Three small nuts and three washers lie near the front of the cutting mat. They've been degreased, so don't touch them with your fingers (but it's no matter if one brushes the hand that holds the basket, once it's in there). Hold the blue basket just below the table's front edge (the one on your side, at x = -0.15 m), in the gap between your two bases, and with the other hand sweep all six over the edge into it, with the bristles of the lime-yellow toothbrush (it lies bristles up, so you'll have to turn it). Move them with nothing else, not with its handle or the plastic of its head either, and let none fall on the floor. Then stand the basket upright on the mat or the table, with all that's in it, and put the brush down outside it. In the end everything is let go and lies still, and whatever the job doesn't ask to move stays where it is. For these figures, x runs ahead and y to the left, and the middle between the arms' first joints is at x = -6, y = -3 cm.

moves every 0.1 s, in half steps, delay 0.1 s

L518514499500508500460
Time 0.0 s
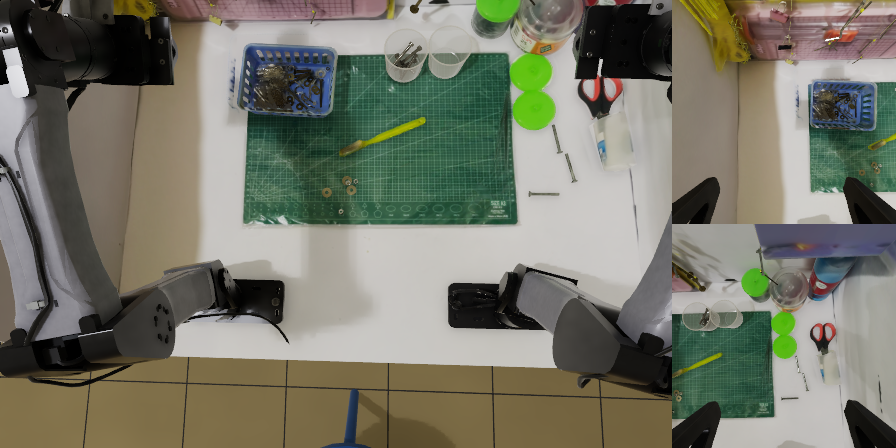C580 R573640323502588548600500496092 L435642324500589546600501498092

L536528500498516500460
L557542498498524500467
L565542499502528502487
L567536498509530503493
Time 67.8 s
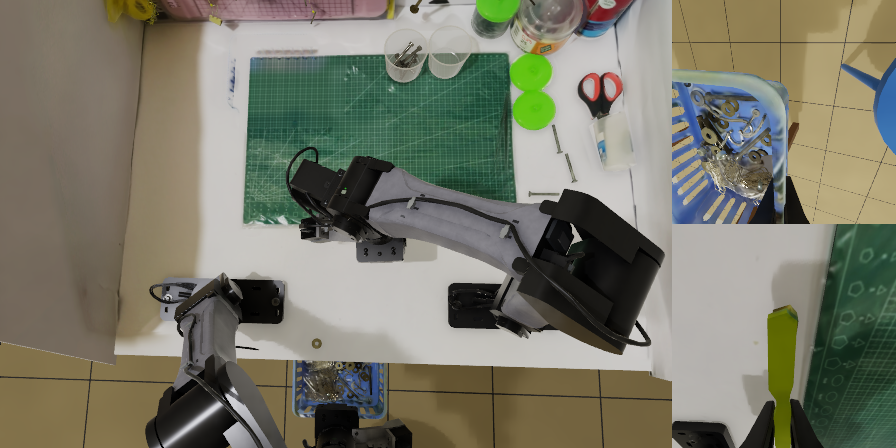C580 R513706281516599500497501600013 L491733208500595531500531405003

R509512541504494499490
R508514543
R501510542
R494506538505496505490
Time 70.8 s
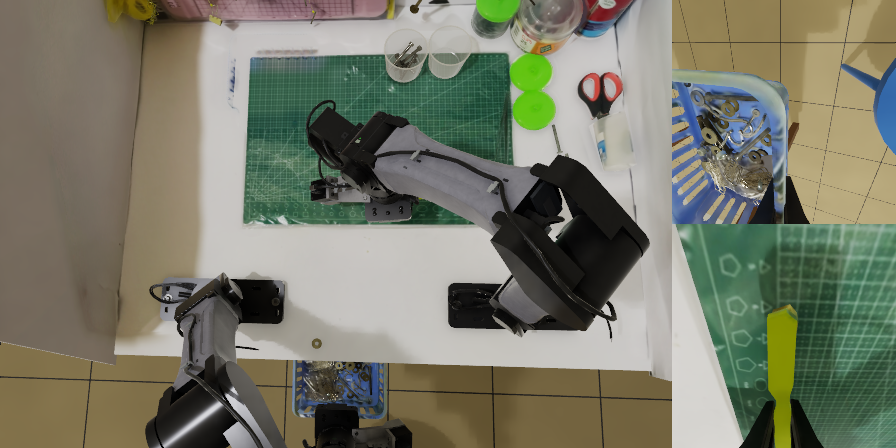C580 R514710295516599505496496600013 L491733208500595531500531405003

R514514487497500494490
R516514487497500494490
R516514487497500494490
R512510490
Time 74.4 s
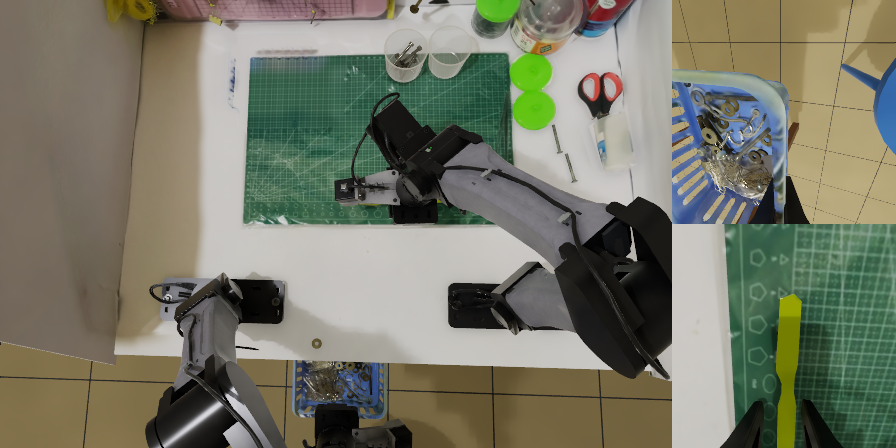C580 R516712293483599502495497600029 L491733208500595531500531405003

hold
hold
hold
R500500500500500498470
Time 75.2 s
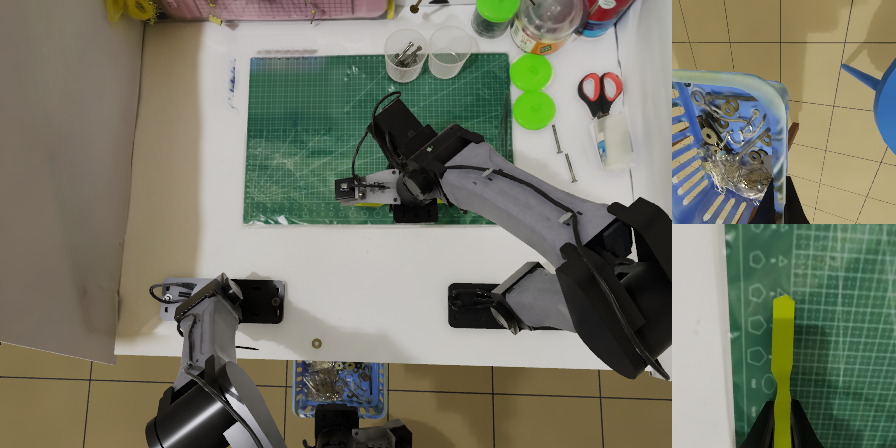C580 R516711293483599502495497600013 L491733208500595531500531405003

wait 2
R500484500
R500470500
R498470502
R498474502
R500484500
R504490497
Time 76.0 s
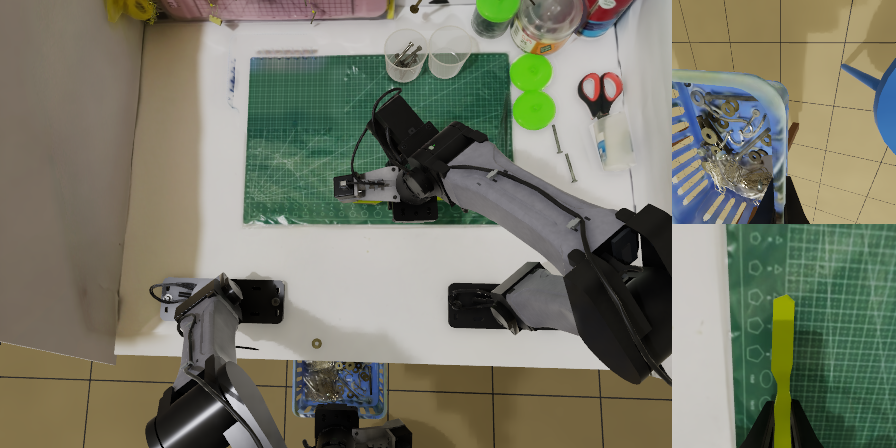C580 R516709294482598503495496600013 L491733208500595531500531405003

R502490498
R502490500
R500490500
R500492500
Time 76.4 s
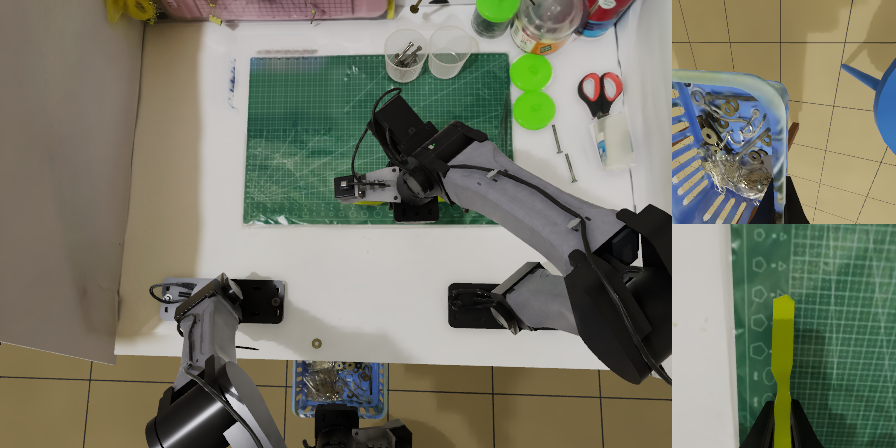C580 R516708294483598502495497600013 L491733208500595531500531405003

R500496500
hold
hold
hold
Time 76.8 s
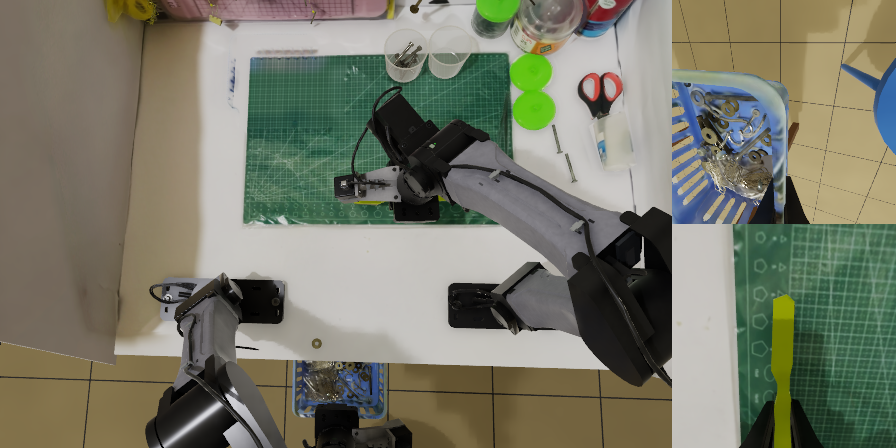C580 R516708293483598502495497600013 L491733208500595531500531405003

hold
R488498478502498498490
R480494455503496495490
R472492432503494495490
R476494423503498491490
R484502420502502489490
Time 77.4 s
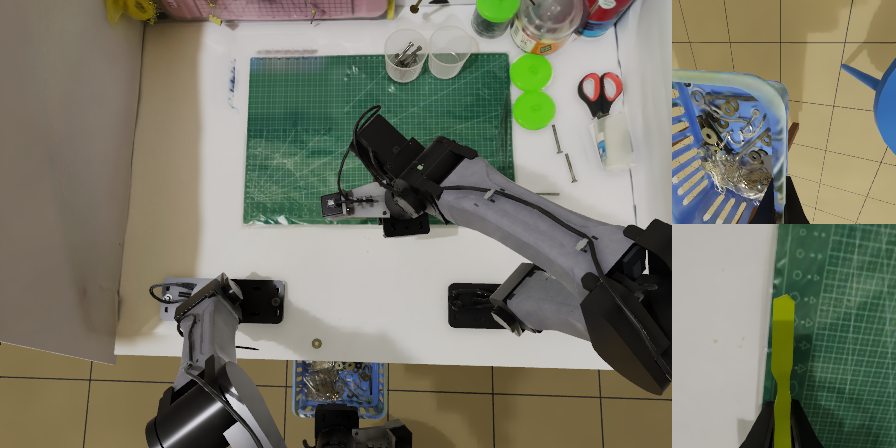C580 R509705285481598503486495599013 L491733208500595531500531405003

R488508419501506486490
R490512422503508485490
R491514424503508485490
R487514429506508487490
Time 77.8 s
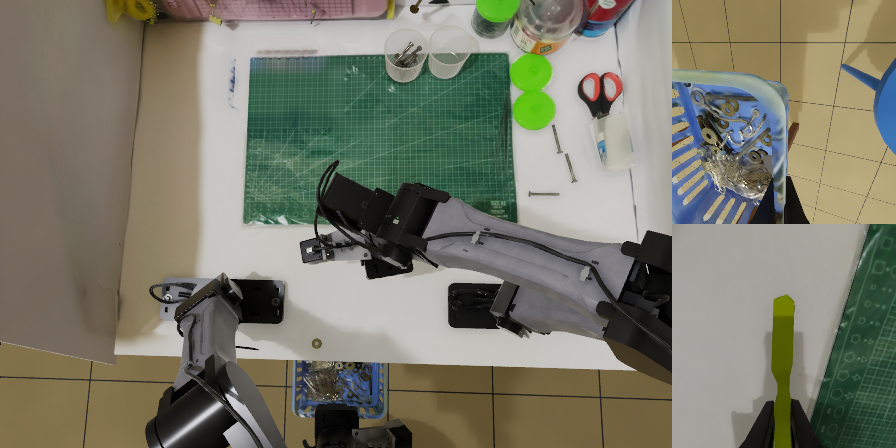C580 R504704270484599501480495598013 L491733208500595531500531405003

R484514432508508488490
R481518436508510488490
R478518445508510490490
R481516463509512492490
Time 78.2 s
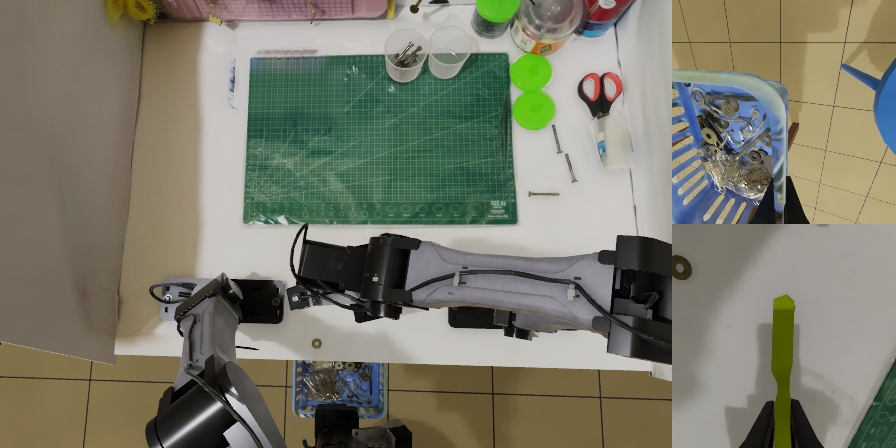C580 R501705256488599502476496597013 L491733208500595531500531405003

R483514473509512494490
R484512480507510495490
R485512482507508495490
R487514486508506497490
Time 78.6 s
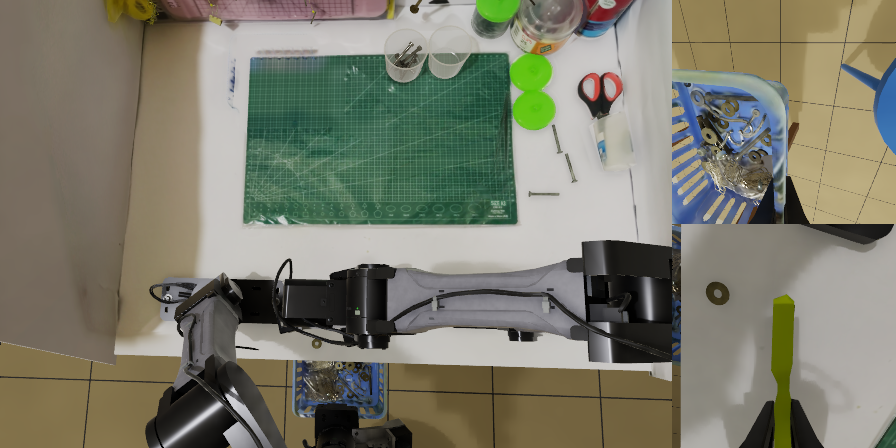C580 R498706251490599502477496597013 L491733208500595531500531405003

R490514488508506497490
R492514491508506497490
R491512497508506497490
R491512497508504497490
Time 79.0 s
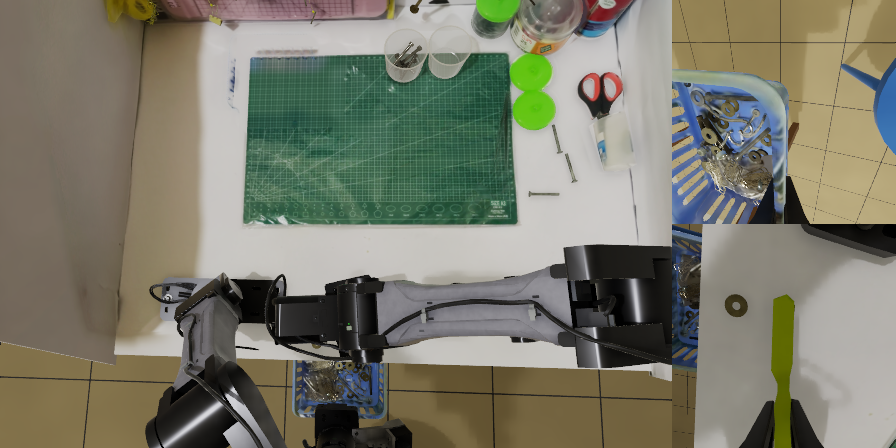C580 R497706248491600502477496597013 L491733208500595531500531405003

R491512495509504496490
R491512494509504496490
R494512499508504497490
R499512504508504497490
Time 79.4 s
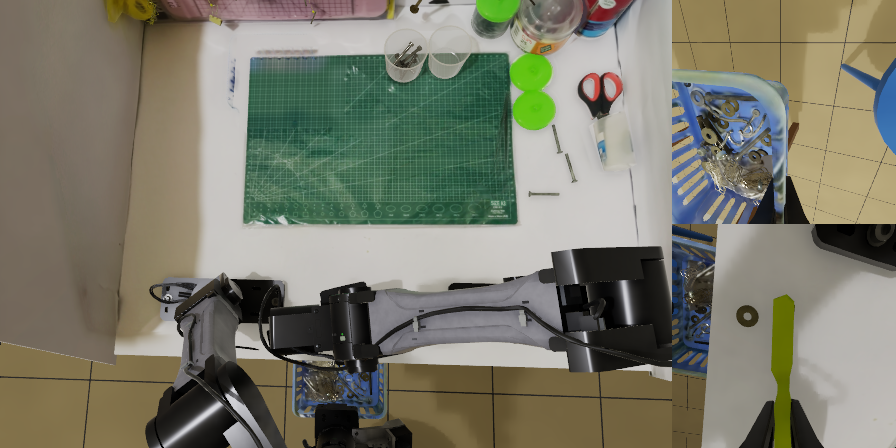C580 R496706245492600503476495597013 L491733208500595531500531405003

R501512508508504497490
R501512508508504497490
R501512508508504497490
R501512508508504497490
R499510508506504499490
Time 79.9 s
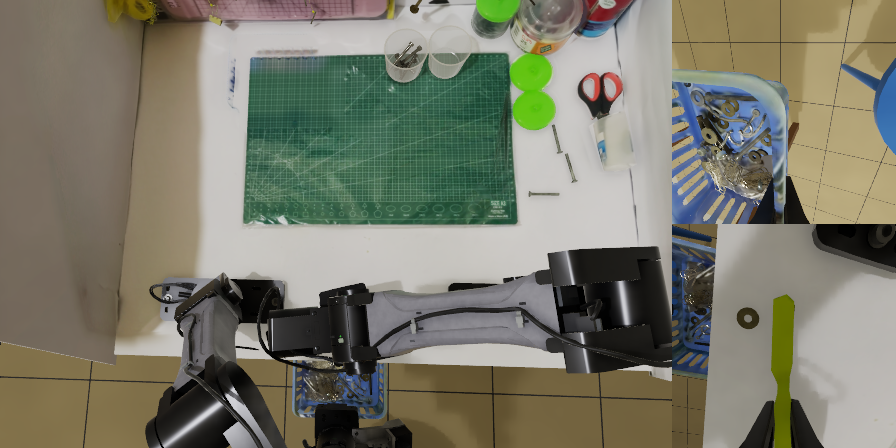C580 R496707246493600504477494597013 L491733208500595531500531405003

R499506506
R499504504
R498504500
R498504500
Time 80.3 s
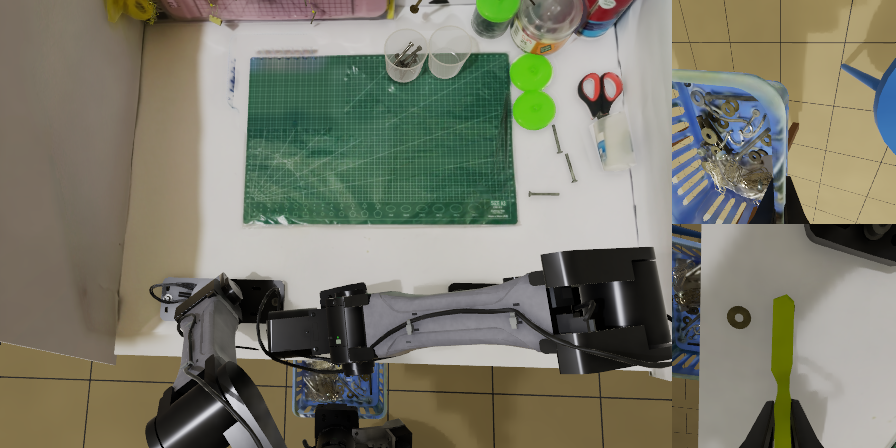C580 R496707247493600506478492597013 L491733208500595531500531405003

R500504500
R502504500
R502504500
R502504500
R504504499
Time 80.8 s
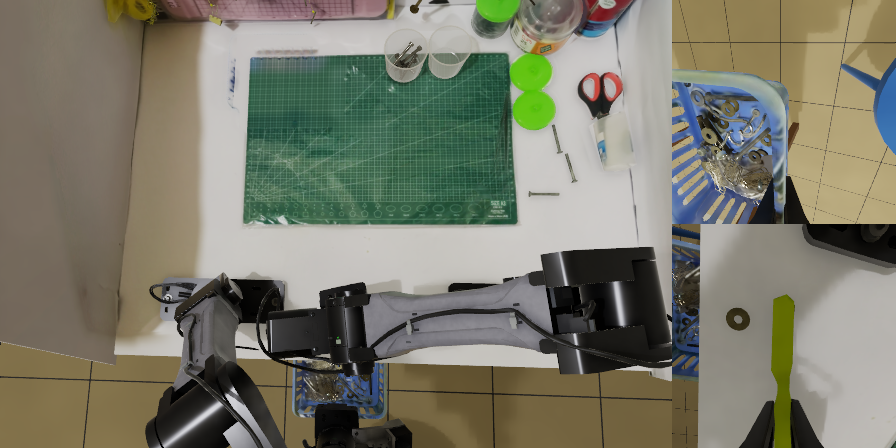C580 R495707247492600506479492597013 L491733208500595531500531405003

R504504499
R504504499
hold
hold
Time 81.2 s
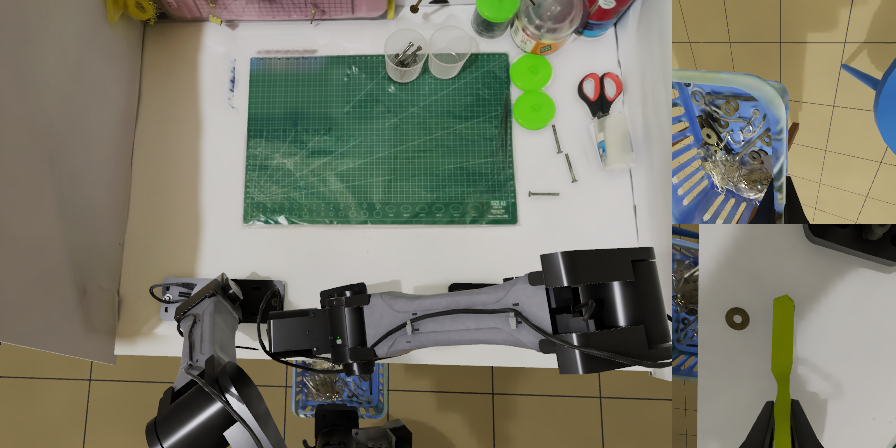C580 R496708247493600506479492597013 L491733208500595531500531405003

hold
R499510494
R498520490500500498490
R498522488
R498516486
R500506478500502500490
